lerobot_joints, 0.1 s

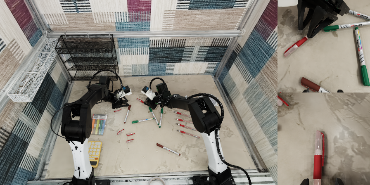R joints 26 131 88 -2 -22 -22, 496 -5 27, 43 62 -66, 83 -56 1, 30. L joints -7 118 90 -43 45 64, 434 127 106, 12 -73 -67, -99 -17 1, 31. Camera -113 56 880, 63 -1 -78, -3 -100 -1
{"right_j1.pos": 25.6, "right_j2.pos": 131.0, "right_j3.pos": 88.1, "right_j4.pos": -1.9, "right_j5.pos": -22.2, "right_j6.pos": -21.9, "right_grip.pos": 33, "left_j1.pos": -7.4, "left_j2.pos": 118.0, "left_j3.pos": 90.4, "left_j4.pos": -42.9, "left_j5.pos": 45.2, "left_j6.pos": 64.4, "left_grip.pos": 33}

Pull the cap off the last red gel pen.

{"right_j1.pos": 25.8, "right_j2.pos": 132.6, "right_j3.pos": 87.5, "right_j4.pos": -1.5, "right_j5.pos": -22.0, "right_j6.pos": -21.9, "right_grip.pos": 33, "left_j1.pos": -7.4, "left_j2.pos": 118.0, "left_j3.pos": 90.4, "left_j4.pos": -42.9, "left_j5.pos": 45.2, "left_j6.pos": 64.4, "left_grip.pos": 34}
